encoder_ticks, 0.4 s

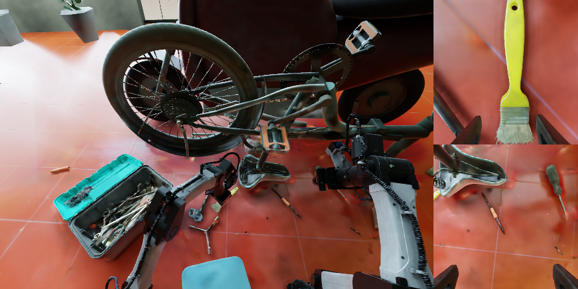R joints -12 77 98 -84 -6 -12, 277 -355 317, 47 0 -88, 2 -100 1, 94. L joints -38 132 107 -56 2 10, 376 12 39, 11 -12 -99, -74 -67 0, 55. Camera -79 33 887, 69 -1 -72, -4 -100 -2
1907,2924,3168,1097,1983,1910,94,1618,3544,3263,1407,2066,2164,55

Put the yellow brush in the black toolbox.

1907,2924,3168,1097,1983,1910,94,1612,3553,3231,1417,2064,2158,56
